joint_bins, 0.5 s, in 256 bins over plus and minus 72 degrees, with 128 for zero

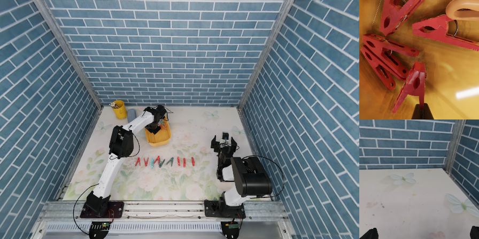R joints 1 89 10 71 13 -4, 359 -341 128, 97 -22 -13, -20 -97 11, 92. L joints -27 148 132 -71 -21 10, 480 125 29, 22 28 -93, -56 -74 -36, 2. Camera -127 -67 879, 64 -1 -77, 0 -100 1

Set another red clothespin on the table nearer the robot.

128 128 128 128 128 128 255 108 111 118 115 128 105 0
